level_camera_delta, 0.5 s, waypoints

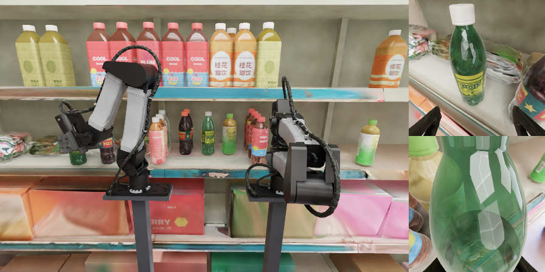R 339 273 822, 51 51 69, 82 -5 -56, 63. L -492 267 834, -49 27 83, 87 2 50, 86. Camera 391, 0 28 96, 100 0 0

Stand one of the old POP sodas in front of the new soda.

R440470480511492510459 L486494504504503504501
